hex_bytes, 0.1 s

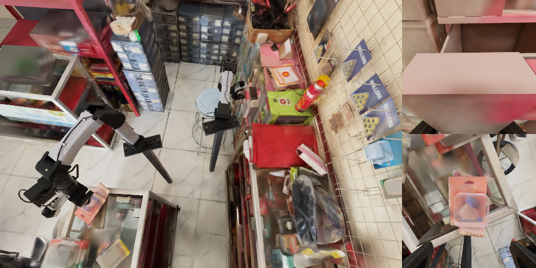R -511 857 97, -13 96 -24, -89 0 47, 92. L 327 1229 888, 94 34 0, -1 1 -100, 64. Camera 1313, 0 91 41, 100 0 0

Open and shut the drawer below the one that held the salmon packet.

8008008008008008000027BB805781804786803694
